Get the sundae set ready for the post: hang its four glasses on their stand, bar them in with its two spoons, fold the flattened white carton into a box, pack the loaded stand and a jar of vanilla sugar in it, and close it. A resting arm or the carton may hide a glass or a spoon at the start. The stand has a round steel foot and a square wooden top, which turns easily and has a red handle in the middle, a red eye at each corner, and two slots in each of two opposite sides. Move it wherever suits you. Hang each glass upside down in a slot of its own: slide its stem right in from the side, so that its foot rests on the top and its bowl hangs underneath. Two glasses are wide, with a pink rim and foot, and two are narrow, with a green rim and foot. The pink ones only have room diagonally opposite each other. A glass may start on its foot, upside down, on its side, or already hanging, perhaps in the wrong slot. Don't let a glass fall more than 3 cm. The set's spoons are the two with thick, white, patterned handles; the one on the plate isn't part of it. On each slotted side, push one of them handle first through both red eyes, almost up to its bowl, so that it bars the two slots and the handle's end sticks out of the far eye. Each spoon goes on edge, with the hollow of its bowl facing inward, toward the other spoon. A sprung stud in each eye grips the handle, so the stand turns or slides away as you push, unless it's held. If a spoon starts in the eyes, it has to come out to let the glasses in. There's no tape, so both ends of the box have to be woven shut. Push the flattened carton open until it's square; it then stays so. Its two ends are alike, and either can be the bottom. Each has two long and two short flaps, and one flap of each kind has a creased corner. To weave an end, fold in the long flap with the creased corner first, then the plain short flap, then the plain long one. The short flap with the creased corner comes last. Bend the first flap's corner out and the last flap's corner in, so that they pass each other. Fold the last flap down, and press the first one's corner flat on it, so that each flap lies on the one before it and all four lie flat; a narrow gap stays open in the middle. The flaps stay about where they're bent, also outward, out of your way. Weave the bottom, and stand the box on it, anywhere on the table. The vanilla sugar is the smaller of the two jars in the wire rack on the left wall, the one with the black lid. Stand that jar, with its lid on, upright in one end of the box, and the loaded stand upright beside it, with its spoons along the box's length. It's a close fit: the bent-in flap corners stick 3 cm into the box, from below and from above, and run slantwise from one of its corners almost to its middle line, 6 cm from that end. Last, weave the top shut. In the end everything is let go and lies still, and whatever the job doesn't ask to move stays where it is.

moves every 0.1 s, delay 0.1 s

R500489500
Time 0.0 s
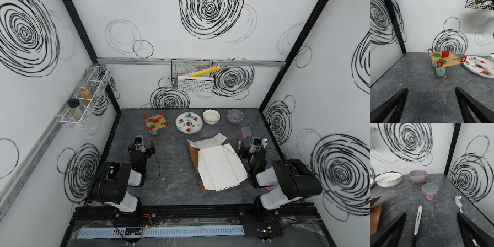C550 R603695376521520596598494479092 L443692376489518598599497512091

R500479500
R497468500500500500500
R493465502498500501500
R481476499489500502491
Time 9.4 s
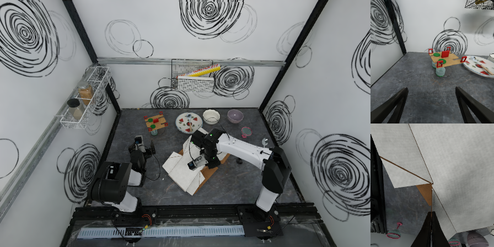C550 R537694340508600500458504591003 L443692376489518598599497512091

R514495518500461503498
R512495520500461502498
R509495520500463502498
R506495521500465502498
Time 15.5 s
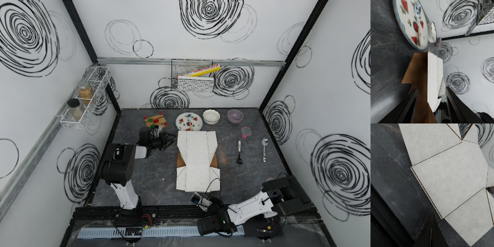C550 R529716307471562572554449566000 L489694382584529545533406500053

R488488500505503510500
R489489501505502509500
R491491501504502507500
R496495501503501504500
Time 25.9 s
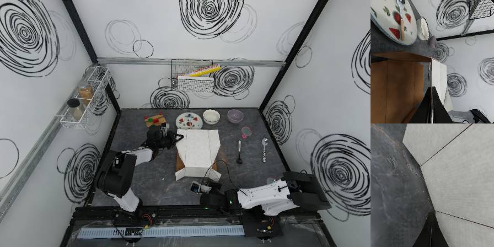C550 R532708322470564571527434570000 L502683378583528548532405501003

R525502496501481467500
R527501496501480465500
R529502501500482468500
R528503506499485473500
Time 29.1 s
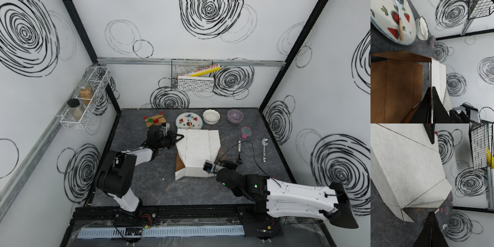C550 R543677339479548585534422553000 L502682378584527547531405500003

R480492510502499504500
R486490507502499505500
R490490504502499505500
R493494503501499504500
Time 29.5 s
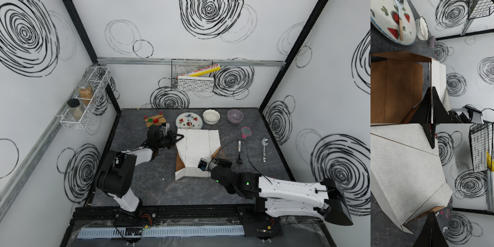C550 R540676341478547586535422551000 L502682378584527547531405500003

R494496503
R494496503
R495497502
R496499501
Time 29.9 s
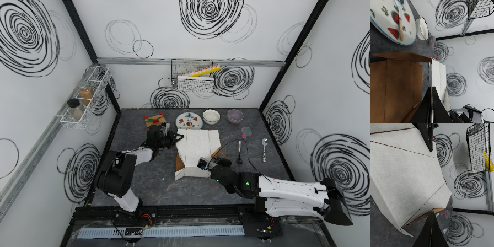C550 R539675342477545586537422551000 L502683378584527547531405500003

R498500500
hold
hold
hold
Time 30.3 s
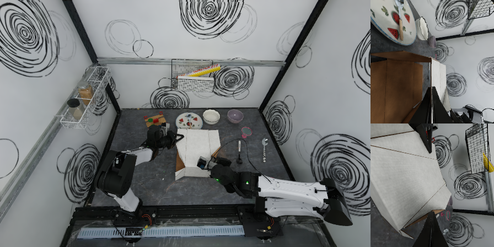C550 R538674342477545586537422551000 L502683378584527547531405500003

R504496493
R509491486
R514489482497499503514
R518490480494500506507
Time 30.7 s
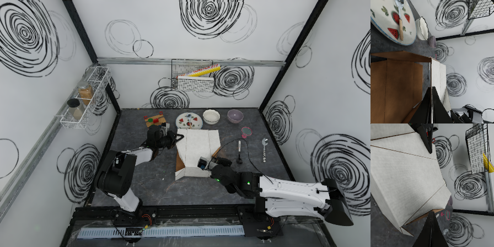C550 R539672340474546585537423552003 L502683378584527547531405500003

R521499483485499512512
R520509484478498517506
R520515484471495522517
R519518483467494525512
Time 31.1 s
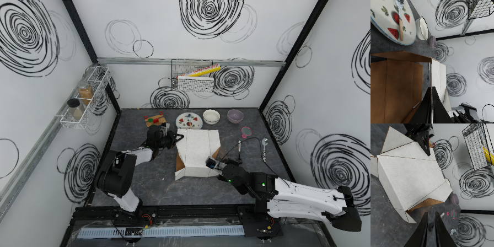C550 R545669337465551578550440562019 L502683378584527547531405500003

R515521479465490527515
R510525475463487527509
R507526473463484529511
R503526471462482530507
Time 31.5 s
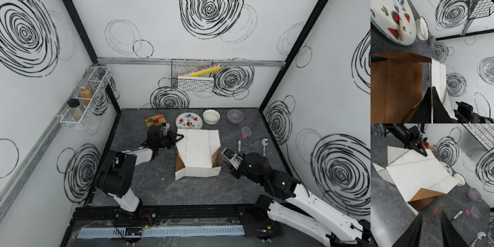C550 R554669337448557564564476573036 L502683378584527547531405500003

R500521468463480533510
R497516465464477535507
R494517466465477537509
R492519467465478539506
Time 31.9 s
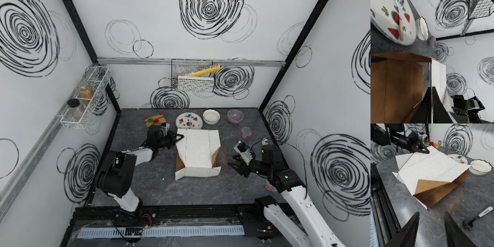C550 R560673336428554543560520577048 L502683378584527547531405500003

R488526470465482540507
R486530474467486540505
R485534480470490537505
R486533487474495534500
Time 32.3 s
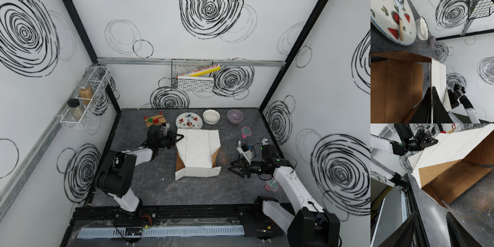C550 R558686331408537514536566566056 L502683378584527547531405500003

R489524493481498527500
R492515496488499522500
R494503498493500516500
R496498495496500511500
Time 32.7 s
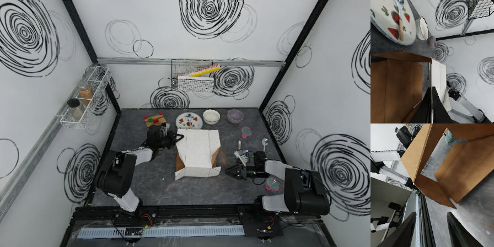C550 R556695332402519508521582553057 L502683378584527547531405500003

R496494491497500508500
R497495490495500506500
R497496489494500505500
R497497488493500505500
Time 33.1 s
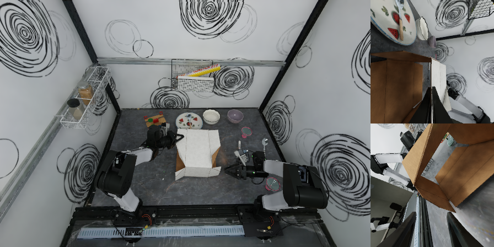C550 R556694332402517509519581555057 L502683378584527547531405500003

R498498490494500504500
R498498493495500503500
R499499496496500502500
R499500498
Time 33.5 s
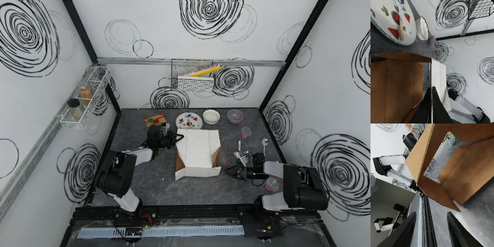C550 R556693330401513509516584551057 L502683378584527547531405500003

hold
hold
hold
hold
